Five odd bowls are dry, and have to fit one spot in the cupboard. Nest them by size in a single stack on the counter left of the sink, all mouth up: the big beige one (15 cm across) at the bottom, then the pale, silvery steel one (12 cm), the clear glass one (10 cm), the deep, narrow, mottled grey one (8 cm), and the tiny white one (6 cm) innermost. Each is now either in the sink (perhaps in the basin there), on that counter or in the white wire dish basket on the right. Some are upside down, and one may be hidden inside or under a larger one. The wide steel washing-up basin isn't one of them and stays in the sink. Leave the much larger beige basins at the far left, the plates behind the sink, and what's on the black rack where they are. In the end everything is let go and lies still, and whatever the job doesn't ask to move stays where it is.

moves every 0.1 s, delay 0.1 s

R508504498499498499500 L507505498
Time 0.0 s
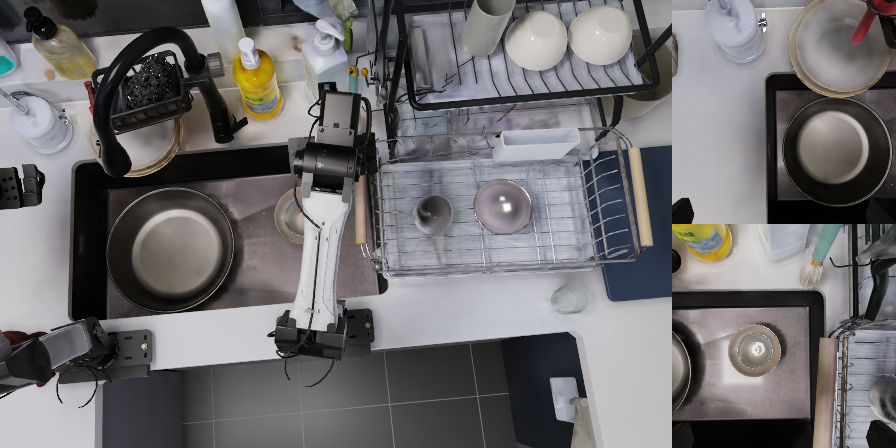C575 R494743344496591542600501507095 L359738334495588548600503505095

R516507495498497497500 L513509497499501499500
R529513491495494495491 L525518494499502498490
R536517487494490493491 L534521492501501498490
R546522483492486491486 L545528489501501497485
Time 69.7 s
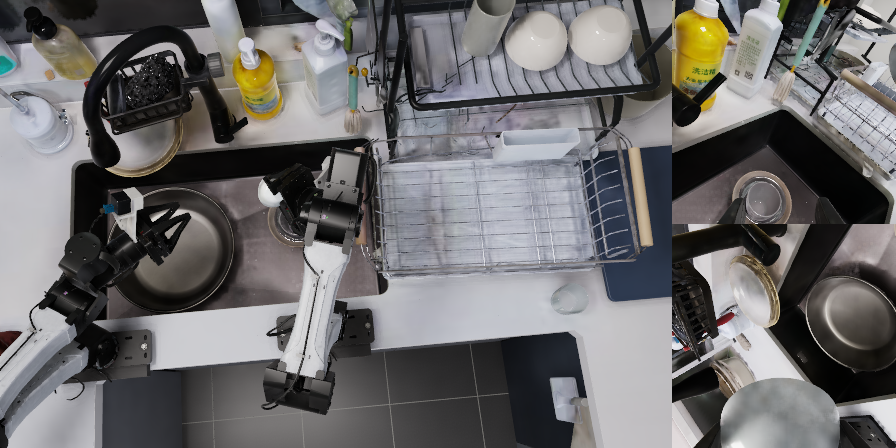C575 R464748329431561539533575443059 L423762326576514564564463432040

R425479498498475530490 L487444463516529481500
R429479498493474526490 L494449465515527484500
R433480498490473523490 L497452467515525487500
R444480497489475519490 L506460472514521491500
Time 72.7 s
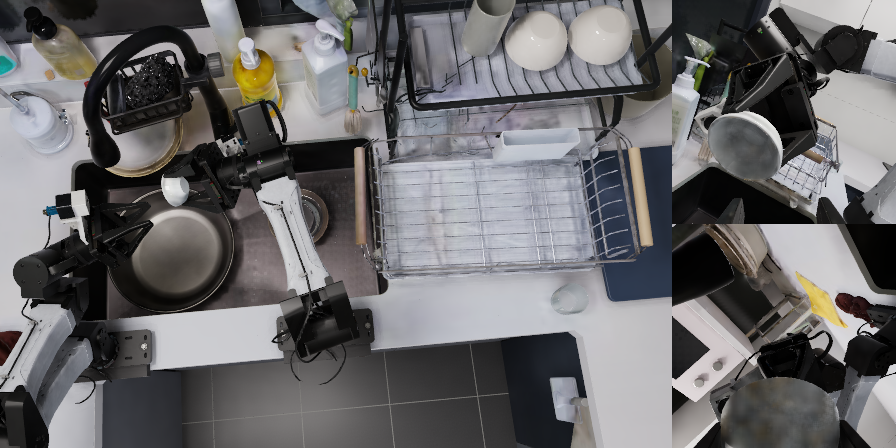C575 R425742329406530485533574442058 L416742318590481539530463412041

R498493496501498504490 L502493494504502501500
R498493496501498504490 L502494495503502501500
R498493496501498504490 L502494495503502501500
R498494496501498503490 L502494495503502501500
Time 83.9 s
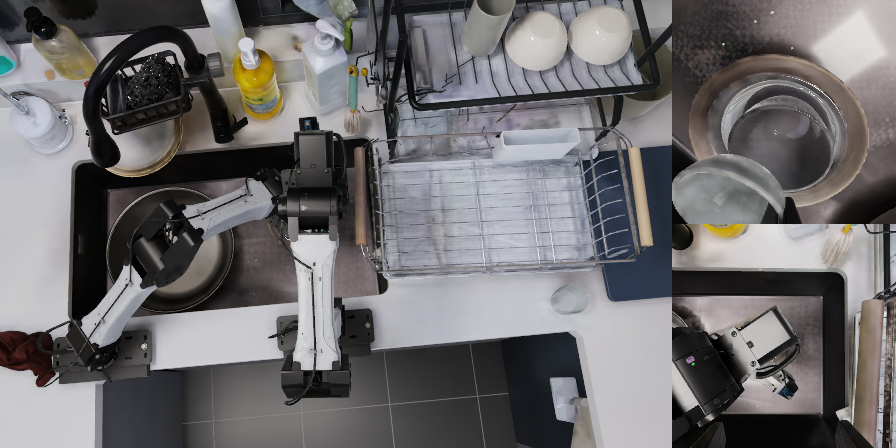C575 R486751334495590543600501509061 L471832341506599509442511419004

R504501498 L490508496498500504497
R503501499 L491508496498500504497
R502501499 L490509496498500504497
L490509495498500504497
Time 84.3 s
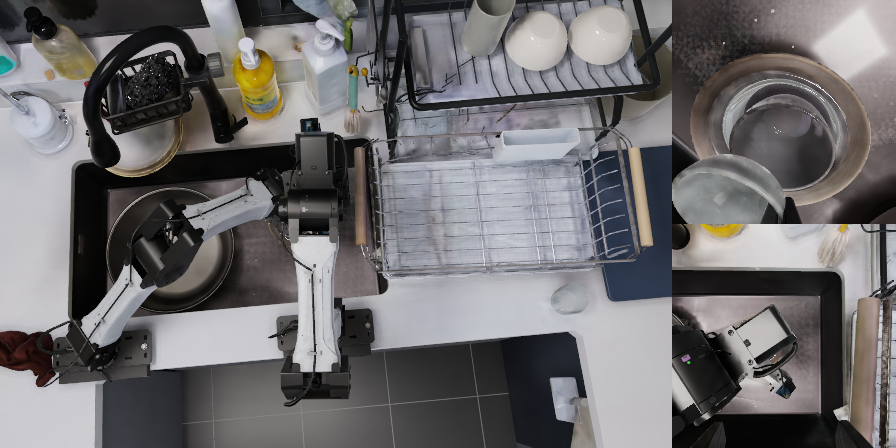C575 R487751333496590544600500508061 L471831341506599510442511419004

L490509495497500504497
L489509495497499505497
L489509494497499505497
L490509495497499504497
L490509495497499504497
L490509495497499504497
L490509495497499504497
L490509495497499504497
L490509495497499504497
L490509495498499504497
L492508496498500503497
L493506497
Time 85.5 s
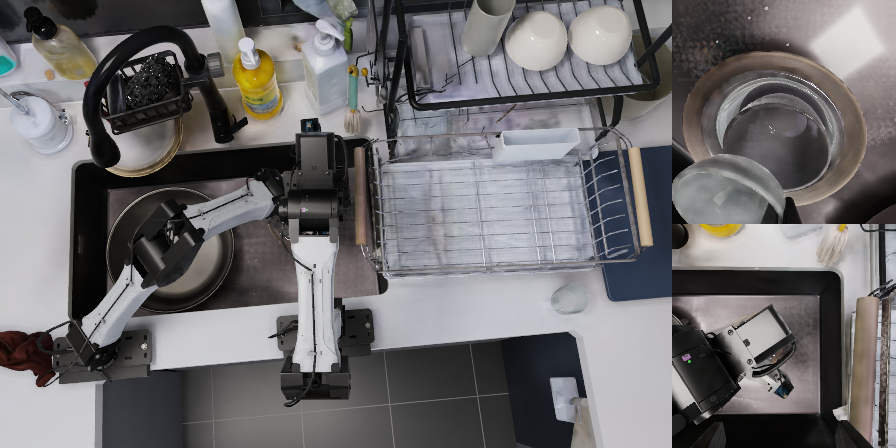C575 R487751333497590544600500508061 L471832341505600509441510420004

L494505498
L494505498
L494505498
L494505498
L494505498
L494505497
L495504497
L497503498
hold
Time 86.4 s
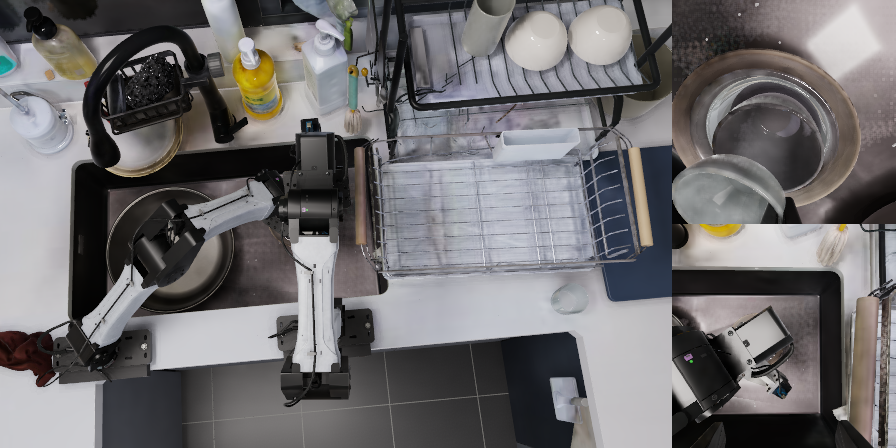C575 R487751333497590544600500508061 L470833340503600508441508420004

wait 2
L496505498500500501497
L493511497
L492517497501500502497
L496518500
L501518503
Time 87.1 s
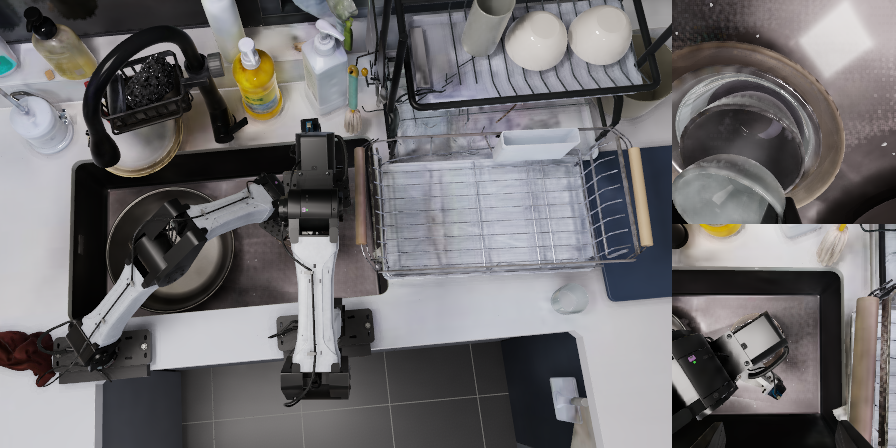C575 R487751333497590544600500508061 L466837338500600506441505419004

L503518504
L503512504
L503505504
L503500504
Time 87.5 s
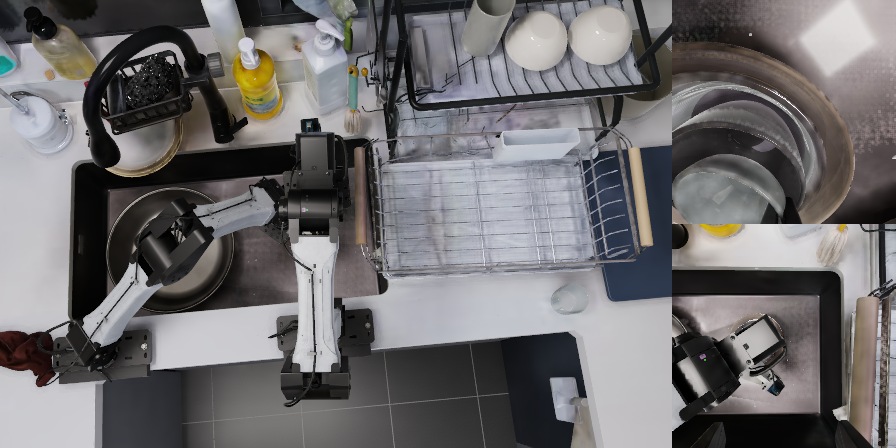C575 R487751333497590544600500508061 L466843338500600507441505420004

L504498504
L503498503
L503498503
L503498503
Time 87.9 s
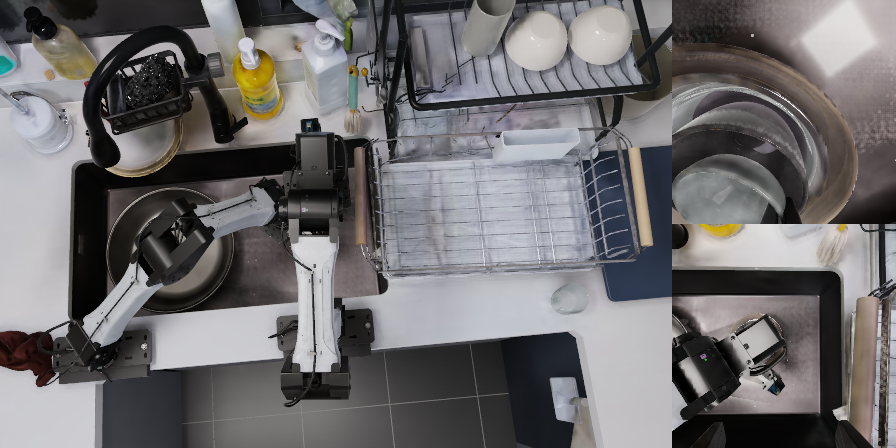C575 R487751333497590544600500508061 L466843338500600507441506420004

L503498503
L503498503
L503498503
L502498503
L502499502
L501499501
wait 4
L502503501
L503507501
L504512502
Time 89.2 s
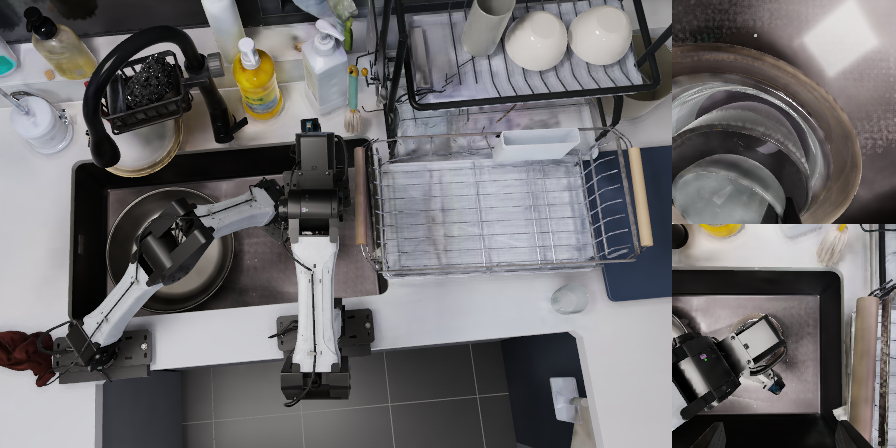C575 R487751333497590544600500508061 L467843338501600508441507420004

L504516503
L505515503
L506511504
L506505504
